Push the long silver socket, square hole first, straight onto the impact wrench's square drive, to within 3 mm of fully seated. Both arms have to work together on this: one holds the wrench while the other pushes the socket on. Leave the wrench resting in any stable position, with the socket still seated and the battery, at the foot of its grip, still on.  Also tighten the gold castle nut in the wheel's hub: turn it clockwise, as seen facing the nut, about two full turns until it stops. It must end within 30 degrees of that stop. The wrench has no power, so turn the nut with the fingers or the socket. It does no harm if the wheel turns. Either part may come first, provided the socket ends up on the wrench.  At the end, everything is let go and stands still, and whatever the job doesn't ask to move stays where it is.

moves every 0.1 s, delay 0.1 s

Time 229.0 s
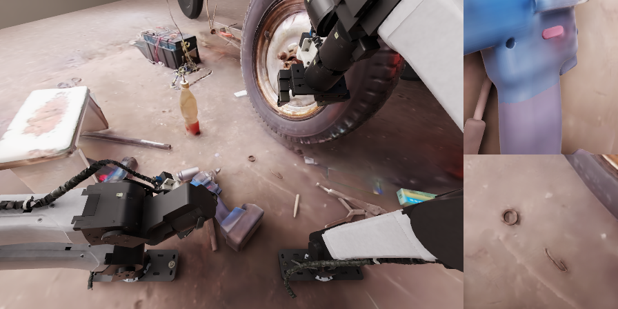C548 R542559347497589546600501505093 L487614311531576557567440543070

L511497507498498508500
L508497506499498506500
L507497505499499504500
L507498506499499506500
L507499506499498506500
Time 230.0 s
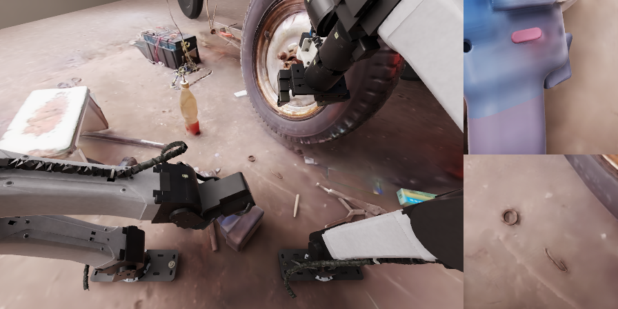C548 R542559347497589546600501505093 L494617315513583555575456549070

L499496500
L499497500
L499497500
L499497500
L498499500
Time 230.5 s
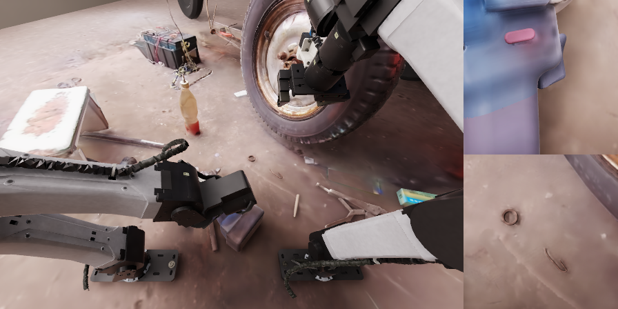C548 R542559347497589546600501505093 L494616315513583555575456549070

L498501500
L498501499
hold
hold
hold
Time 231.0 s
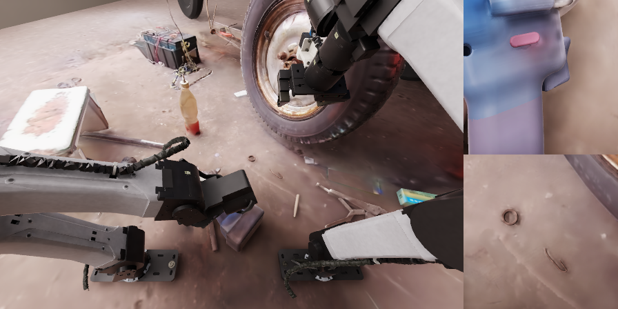C548 R542559347497589546600501505093 L494616315511583554576457549070

hold
L501510500499500505500
L500521501497501511500
L499529503496500515500
L499529505495499515500
L499527510496496514500
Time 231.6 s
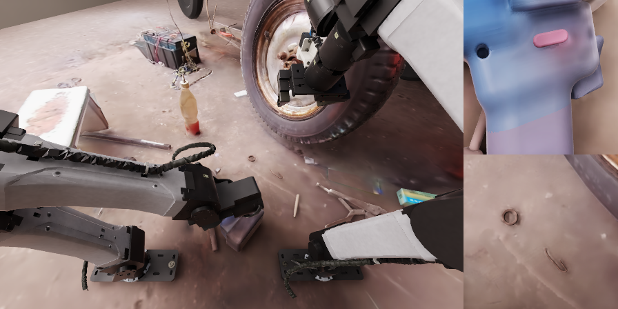C548 R542559347497589546600501505093 L492623315500586551580470551070

L498526514496494513500
L498517510497496509500
L498508506499498504500
L499501502500500501460
L499500501500501500460
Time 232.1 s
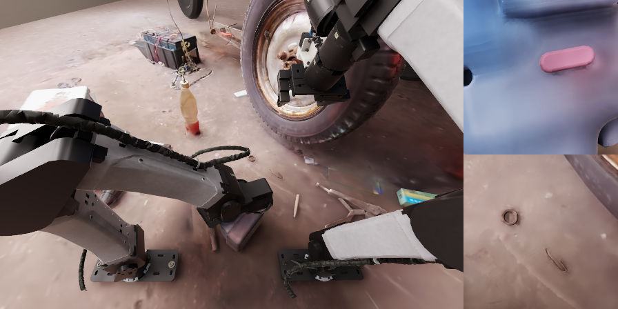C548 R542559347497589546600501505093 L492631318485587547581483557061

L500500501500501500460
L502499503502501499460
L502499503502501499460
L502499503502500499460
L504493508505500498490
